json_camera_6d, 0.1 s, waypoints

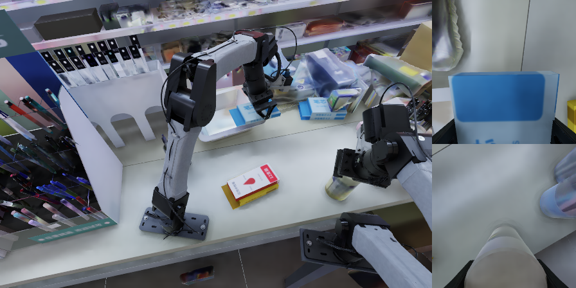R 358 72 562, 22 25 94, 94 22 -28, 64. L 156 -124 738, 30 58 76, 26 72 -65, 90. Camera 630, -9 -63 -77
{"right": {"position": [0.358, 0.072, 0.562], "rotation": [0.274, -0.943, 0.189, 0.936, 0.216, -0.280], "gripper": 0.064}, "left": {"position": [0.156, -0.124, 0.738], "rotation": [0.919, -0.390, -0.063, 0.260, 0.717, -0.647], "gripper": 0.090}}

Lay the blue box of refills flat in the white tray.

{"right": {"position": [0.358, 0.073, 0.562], "rotation": [0.275, -0.942, 0.191, 0.936, 0.217, -0.279], "gripper": 0.050}, "left": {"position": [0.131, -0.133, 0.735], "rotation": [0.916, -0.392, -0.081, 0.257, 0.732, -0.631], "gripper": 0.075}}
